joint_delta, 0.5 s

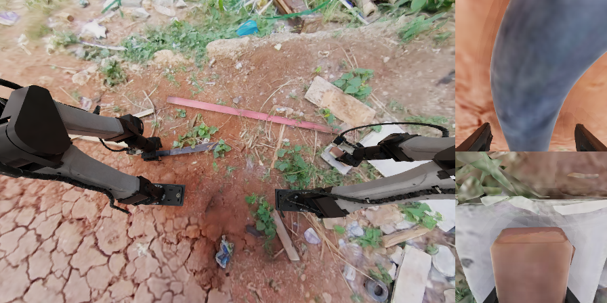R joints -54 125 63 -26 -6 -102, 217 -570 31, 10 3 -99, 74 -67 6, 44. L joints 24 111 36 -23 2 -76, 192 372 31, -10 -9 -99, 98 16 -11, 72. Camera 65 11 683, 23 1 -97, 4 -100 0

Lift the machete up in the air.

R500502501490499500526 L504497498480503501428
